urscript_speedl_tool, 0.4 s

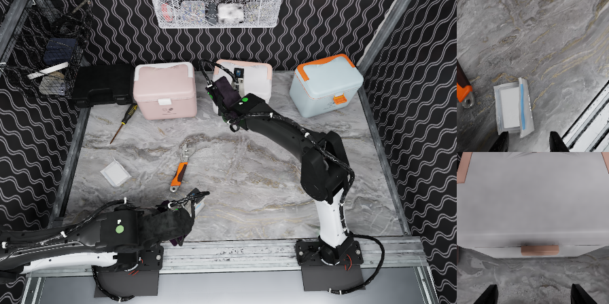R 36 731 566, 10 67 74, 99 0 -13, 62. L -109 760 193, 37 81 45, 67 10 -74, 38. Camera 897, 1 89 46, 100 -1 0

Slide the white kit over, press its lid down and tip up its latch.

speedl(in_tool([-0.008, -0.001, 0.053, 0.03, 0.01, 0.00]), a=5) # right
rq_move(88) # right
speedl(in_tool([0.000, 0.000, 0.000, 0.00, 0.00, 0.00]), a=5) # left
rq_move(151) # left
